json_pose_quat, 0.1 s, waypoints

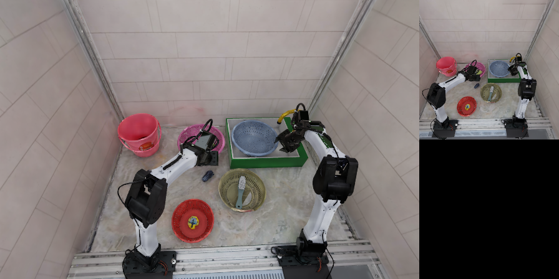R 470 -308 143, 36 25 -90, 73 53 43, 44. L 400 47 130, 43 -29 -85, 17 95 -24, 55. Camera -126 82 909, 65 -3 -76, -4 -100 1
{"right": {"position": [0.470, -0.308, 0.143], "rotation": [0.105, 0.444, 0.868, 0.197], "gripper": 0.044}, "left": {"position": [0.400, 0.047, 0.130], "rotation": [0.231, 0.057, 0.961, -0.139], "gripper": 0.055}}

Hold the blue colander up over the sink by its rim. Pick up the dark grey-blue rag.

{"right": {"position": [0.472, -0.305, 0.139], "rotation": [0.098, 0.436, 0.873, 0.195]}, "left": {"position": [0.366, 0.123, 0.119], "rotation": [0.223, 0.331, 0.916, -0.033], "gripper": 0.064}}
